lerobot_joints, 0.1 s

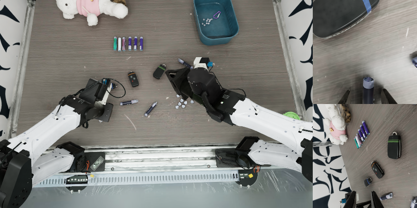R joints 46 73 37 4 6 88, 277 -38 147, 65 55 -52, -34 -40 -85, 20. L joints -28 69 29 -34 -3 -8, 197 215 14, 26 -8 -96, -32 -95 -1, 41. Camera -44 26 861, 29 -2 -96, -3 -100 1
{"right_j1.pos": 46.5, "right_j2.pos": 72.9, "right_j3.pos": 37.4, "right_j4.pos": 4.3, "right_j5.pos": 5.5, "right_j6.pos": 87.9, "right_grip.pos": 22, "left_j1.pos": -27.7, "left_j2.pos": 69.0, "left_j3.pos": 28.9, "left_j4.pos": -33.8, "left_j5.pos": -3.2, "left_j6.pos": -7.7, "left_grip.pos": 44}

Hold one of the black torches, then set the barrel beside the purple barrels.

{"right_j1.pos": 46.5, "right_j2.pos": 72.9, "right_j3.pos": 37.4, "right_j4.pos": 4.3, "right_j5.pos": 5.5, "right_j6.pos": 87.9, "right_grip.pos": 21, "left_j1.pos": -27.7, "left_j2.pos": 68.7, "left_j3.pos": 28.7, "left_j4.pos": -33.7, "left_j5.pos": -3.2, "left_j6.pos": -7.7, "left_grip.pos": 44}
